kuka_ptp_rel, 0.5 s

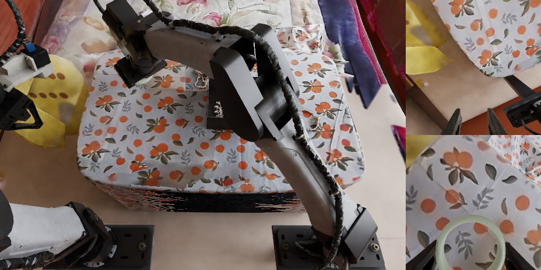R joints 46 146 126 -40 4 4, 436 198 39, 40 30 -87, 64 -77 3, 74. L joints 36 80 70 -76 9 66, 210 351 163, 13 -9 -99, -50 -86 1, 32. Camera -34 23 565, 47 0 -88, 0 -100 0

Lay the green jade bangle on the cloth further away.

R: PTP_REL {A1 0.13, A2 1.20, A3 0.64, A4 0.43, A5 0.12, A6 0.12}
R: GRIP(62.5)
L: PTP_REL {A1 0.04, A2 0.11, A3 0.11, A4 -0.17, A5 0.05, A6 0.59}
L: GRIP(31.2)
